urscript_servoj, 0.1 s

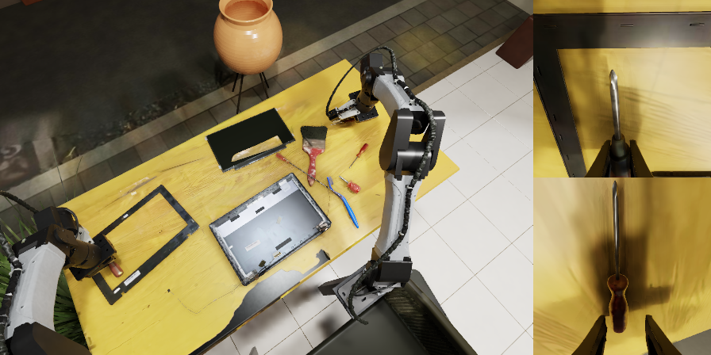R joints -35 142 119 -53 4 -108, 435 -602 22, 17 -20 -97, 94 -27 22, 37. L joints 0 129 99 -59 0 -11, 432 287 24, 2 1 -100, 20 -98 0, 18. Camera 117 -23 792, 34 -22 -91, -54 -84 0
servoj([-0.6023, 2.4722, 2.0807, -0.9261, 0.0705, -1.8836]) # right
rq_move(154) # right
servoj([-0.0015, 2.2460, 1.7250, -1.0293, -0.0044, -0.2005]) # left
rq_move(206) # left

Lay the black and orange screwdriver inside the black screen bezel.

servoj([-0.6086, 2.5149, 2.0699, -0.9166, 0.0658, -1.8711]) # right
rq_move(185) # right
servoj([0.0002, 2.2819, 1.7239, -1.0297, -0.0029, -0.1987]) # left
rq_move(163) # left
